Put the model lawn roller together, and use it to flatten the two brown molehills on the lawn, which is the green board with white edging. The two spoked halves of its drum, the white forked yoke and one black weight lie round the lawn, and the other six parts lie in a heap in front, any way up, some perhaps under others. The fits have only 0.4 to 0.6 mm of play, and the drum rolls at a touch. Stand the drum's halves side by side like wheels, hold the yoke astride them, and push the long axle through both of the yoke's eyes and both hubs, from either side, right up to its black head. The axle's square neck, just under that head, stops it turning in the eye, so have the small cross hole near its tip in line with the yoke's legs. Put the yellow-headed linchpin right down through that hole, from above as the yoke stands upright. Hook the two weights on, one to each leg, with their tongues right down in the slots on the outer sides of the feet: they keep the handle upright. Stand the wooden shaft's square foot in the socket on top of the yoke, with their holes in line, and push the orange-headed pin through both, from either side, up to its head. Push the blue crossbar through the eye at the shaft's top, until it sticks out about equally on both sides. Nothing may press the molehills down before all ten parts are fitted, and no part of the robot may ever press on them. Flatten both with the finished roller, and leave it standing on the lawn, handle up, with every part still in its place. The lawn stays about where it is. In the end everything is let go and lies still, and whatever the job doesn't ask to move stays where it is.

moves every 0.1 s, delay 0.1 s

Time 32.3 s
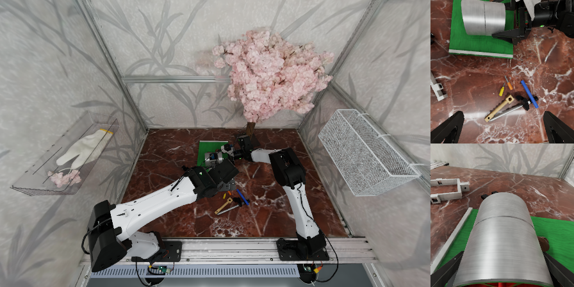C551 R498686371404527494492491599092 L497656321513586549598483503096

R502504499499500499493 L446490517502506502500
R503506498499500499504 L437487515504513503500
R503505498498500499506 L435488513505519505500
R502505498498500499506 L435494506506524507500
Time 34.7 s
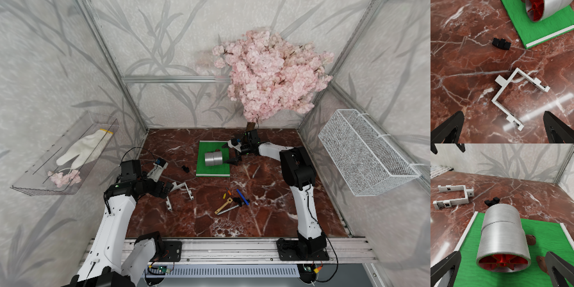C551 R507677371404528494491492599095 L437664322523582552591500459096

R501502501
R501503501
R501503500
R501503500
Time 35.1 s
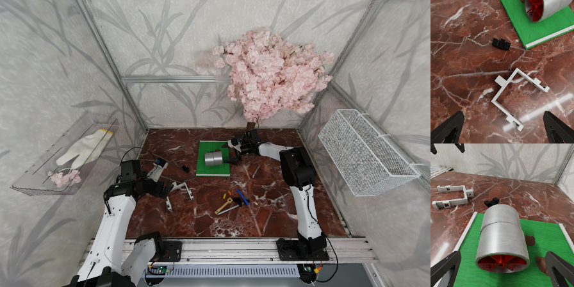C551 R507676371404527494492492599095 L437664322523582552591500459096

R501503500
R501503500
R501503500
R508496498
R515490495499501498500
R518492482491509486490
R518494470484518475490
R516501458478526463482
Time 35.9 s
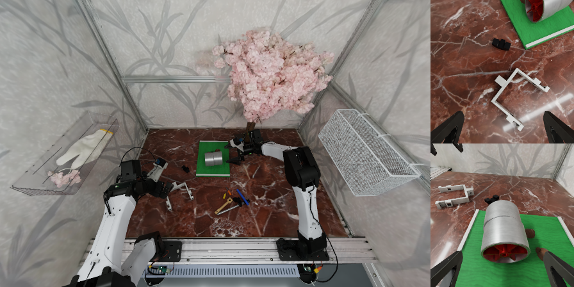C551 R514674366408539501502502600083 L437664322523582552591500459096

R514510455475531457488
R517522449471534452482
R524533445468537450488
R532537442466539448482
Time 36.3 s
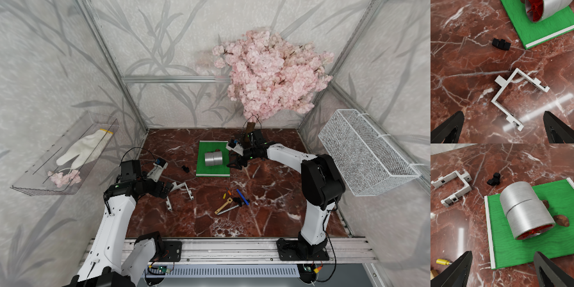C551 R514673352428569509528516595063 L437664322523582552591500459096

R537536439467540446487
R540531440468540445481
R540521445470540445487
R538518452473537448485
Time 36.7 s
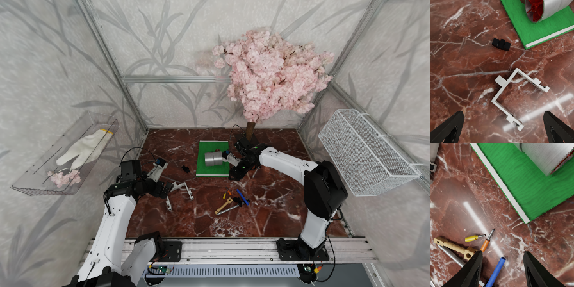C551 R520679334475597500571519568038 L437664322523582552591500459096

R539524453473535449491
R536529460479524461495
R530527470487515473500
R522516482494507484500
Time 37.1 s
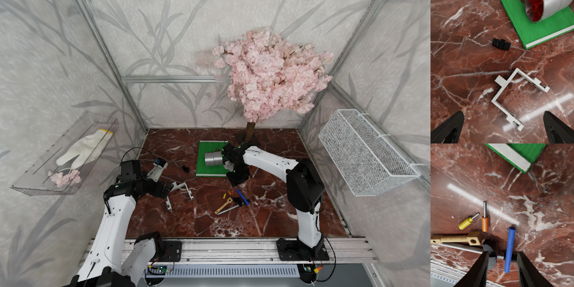C551 R525686325501599484588507547032 L437664322523582552591500459096

R516511489497503489500
R512507492498500491500
R510506493498499492500
R510506492497498493500
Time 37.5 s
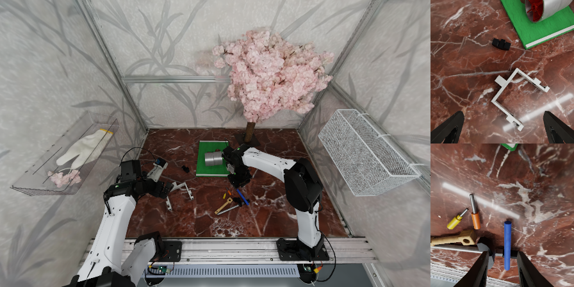C551 R527687324504599483590504544032 L437664322523582552591500459096

R509506492497498493500
R508506493497498494500
R506506494497498495500
R504505496498498496500
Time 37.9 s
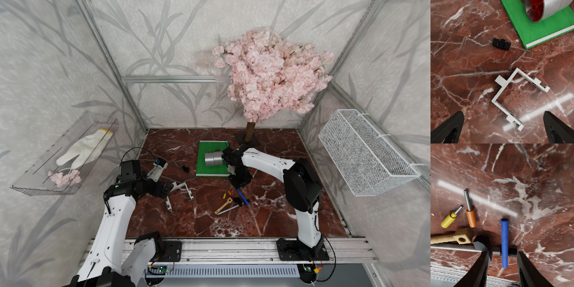C551 R529688323509598481589500545032 L437664322523582552591500459096

R503502498
hold
hold
hold
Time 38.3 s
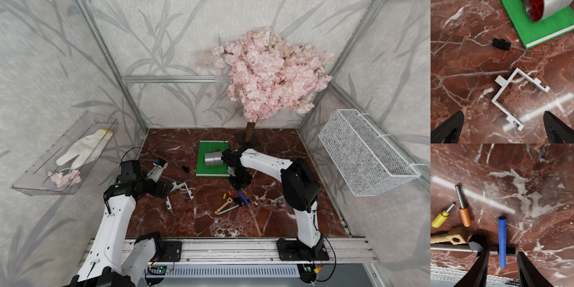C551 R529689322511597481589499545032 L437664322523582552591500459096

hold
R498512501501499502500
R498524502502499502500
R498529502502499502500
R495526506503499503500
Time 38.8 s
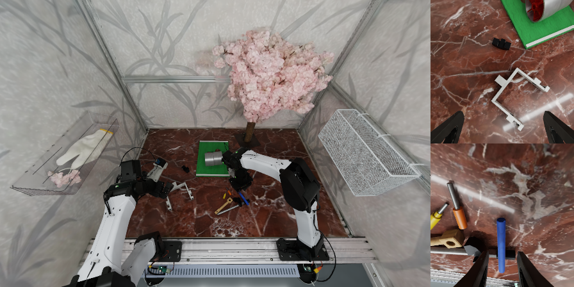C551 R531693321512597479589498546032 L437664322523582552591500459096

R493519508503499503500
R493514508503500503500
R494509506503500503500
R496506505502500502500
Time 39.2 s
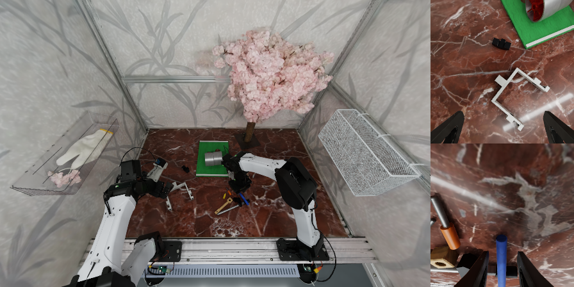C551 R530698322511597481589499546032 L437664322523582552591500459096

R496504504
R496502504
R496502504
R496502504
R497502504
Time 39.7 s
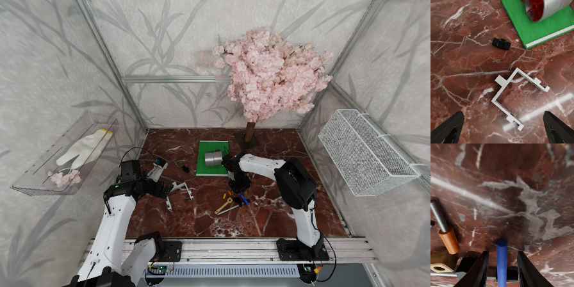C551 R529699322511598481589499546032 L437664322523582552591500459096

R497501503
R498500502
hold
hold
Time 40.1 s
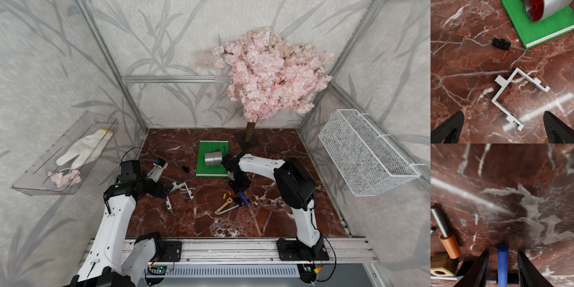C551 R529699323510598482589499546032 L437664322523582552591500459096

hold
R499499501501500501469
R499499501501500501469
R499499501501500501488
R500499500500500500492
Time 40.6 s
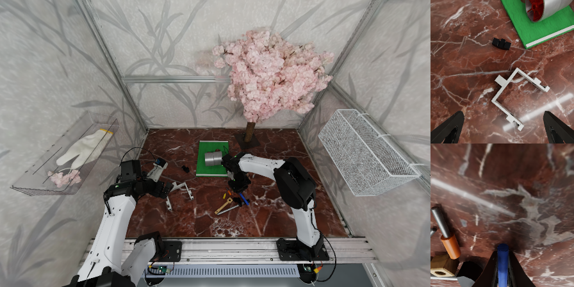C551 R529699323510598482589499546010 L437664322523582552591500459096

R500499500500500500492
R500499500500500500492
R500491500
R500482500
R500472500
R501463499
R503468497
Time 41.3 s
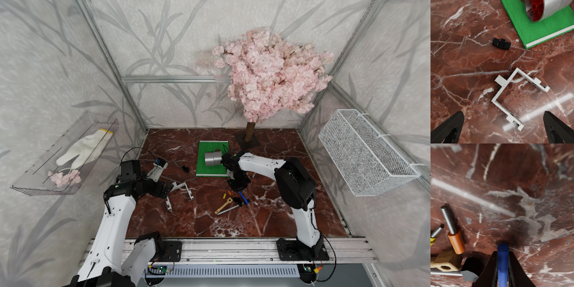C551 R528695324510598482589499546010 L437664322523582552591500459096

R504475495
R505484495
R504488495
R503489497
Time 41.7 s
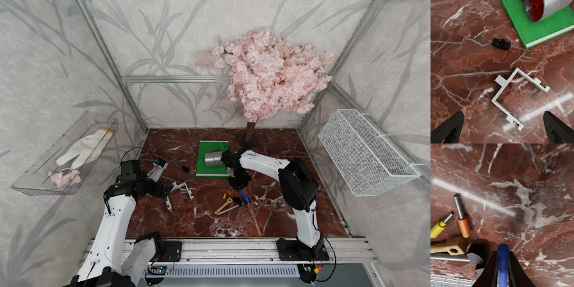C551 R529692323510598482589499546010 L437664322523582552591500459096

R502489497
R501490498
R500492500
R499496500
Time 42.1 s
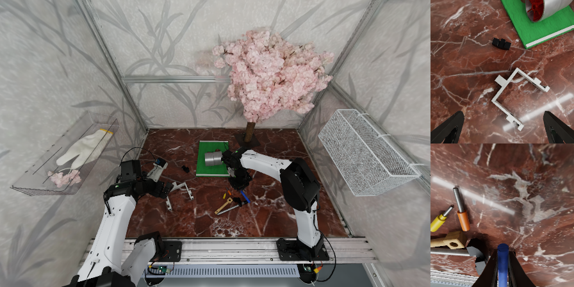C551 R529689323510598482589499546010 L437664322523582552591500459096

hold
hold
hold
R501494506500501500492
R503487512501502500492
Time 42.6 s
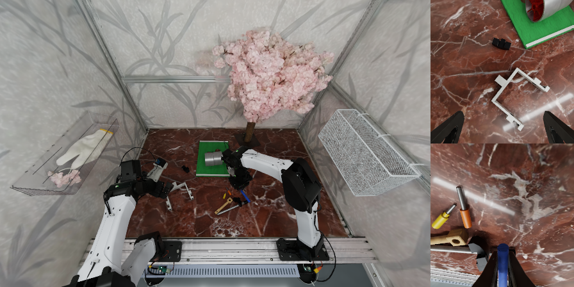C551 R529689323510598482589499546010 L437664322523582552591500459096

R506493533505506502492
R512504550508511503492
R521517564511515503492
R523528573513516503492
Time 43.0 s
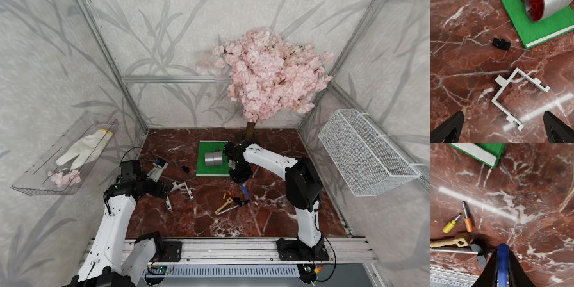C551 R531684334504599489592501538010 L437664322523582552591500459096

R519535564511513503492
R514535555510509502492
R508533537507505502492
R503531525505502501492
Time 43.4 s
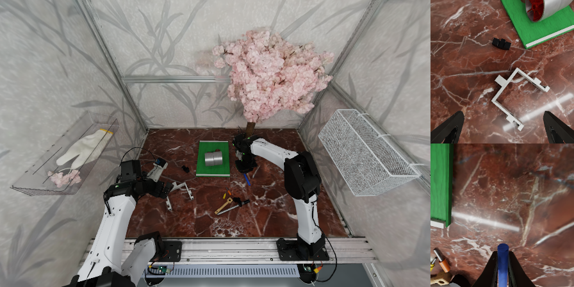C551 R537692350501600498596500527010 L437664322523582552591500459096

R500528515
R501527510
R503525505
R505523503
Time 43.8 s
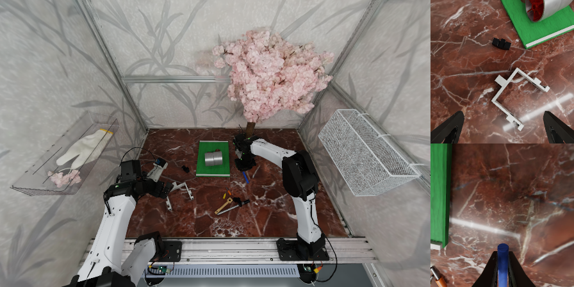C551 R536694353499600502596501527010 L437664322523582552591500459096

R506522502
R506521501
R506521501498501498492
R506521500498501498492
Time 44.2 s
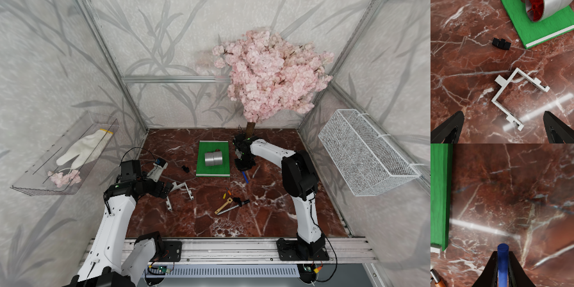C551 R536696353499600501596501527010 L437664322523582552591500459096

R505518500498501498492
R503510501
R502502503
R501498503
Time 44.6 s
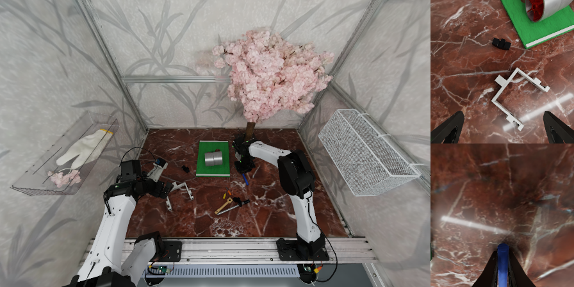C551 R537700353501600499596500527010 L437664322523582552591500459096

R501498503
R501498502
R501498502
R501498502
R501498502
R501498502
R501498502
R500498502
R499498499
R497499498
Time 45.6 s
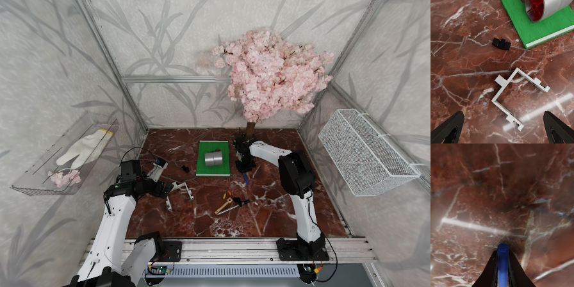C551 R538700354501600500597499526010 L437664322523582552591500459096

R497498498
R496499497499499500514
R496499497499499501505
R496499497
R495499497499499501495
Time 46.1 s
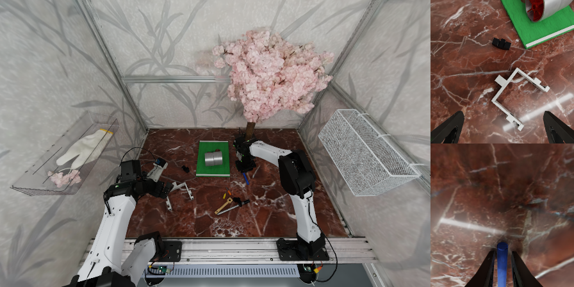C551 R538700354502600501597498526015 L437664322523582552591500459096

R495499497
R495499497
R495499497499499501516
R495499497499499501516
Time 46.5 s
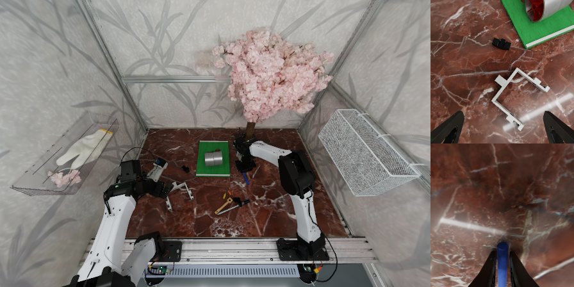C551 R538700354501600501597498526020 L437664322523582552591500459096

R496499498499499501510
R498499499
hold
hold
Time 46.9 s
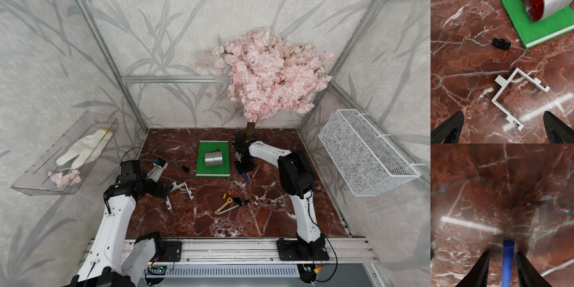C551 R537699353501600500596500527030 L437664322523582552591500459096

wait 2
R501489500
R500477500
R493467485499513501500
R485461469498527501500
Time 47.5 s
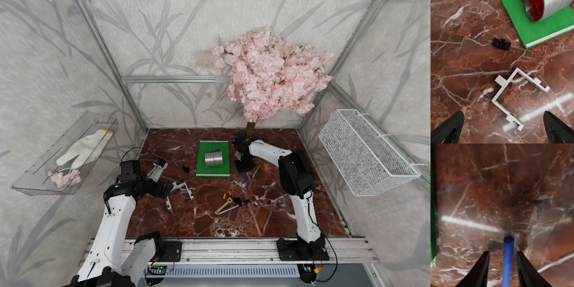C551 R536696353501600499597500525030 L437664322523582552591500459096

R474466446496543502505
R467474430495554502506
R466485421493562502506
R466490422492567502500
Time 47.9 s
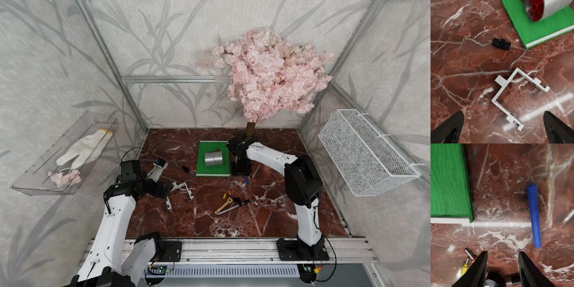C551 R526687334498600496599501487036 L437664322523582552591500459096

R469493434493568502505
R471494445495568502500
R481503467498552502500
R490511482499536501500
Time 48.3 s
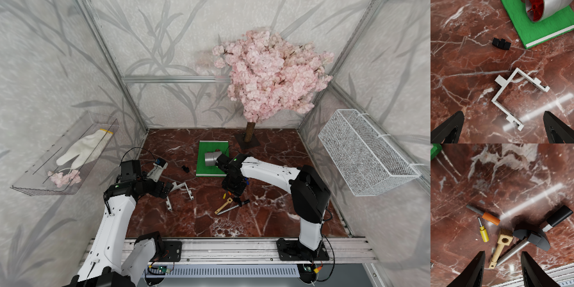C551 R515687312494599491575498433040 L437664322523582552591500459096

R497510496500521501500
R500506502501513501500
R502503503502508501500
R504503502501505500500
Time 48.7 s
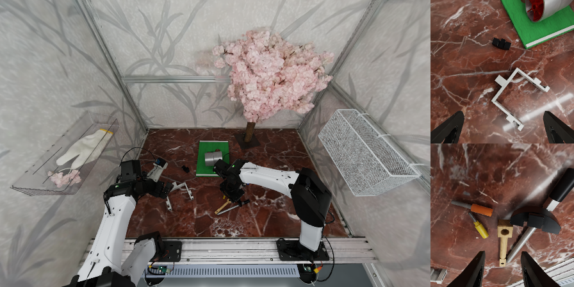C551 R514688312492599492566499425040 L437664322523582552591500459096

R505502501501504500500
R505501501501503500500
R504500501
R503498501
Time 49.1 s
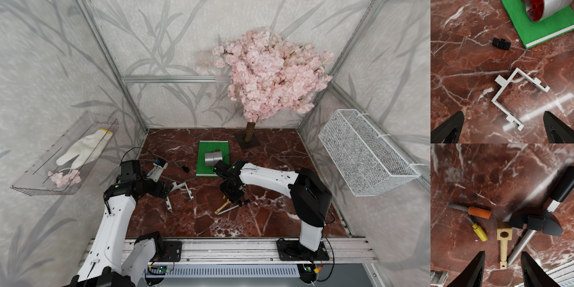C551 R514689311492599491564499423040 L437664322523582552591500459096

R501497502
R501498502
R501500502
R502501501
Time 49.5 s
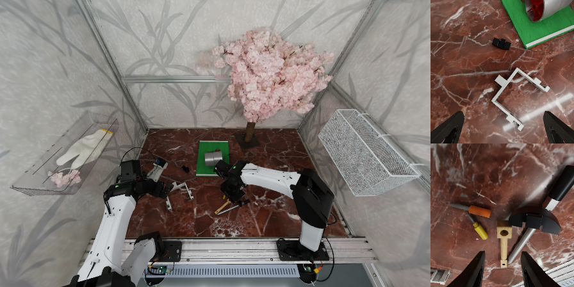C551 R514689311491599492564500423040 L437664322523582552591500459096

R502501501
R502501501
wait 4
R502513501
R504525503500499499500
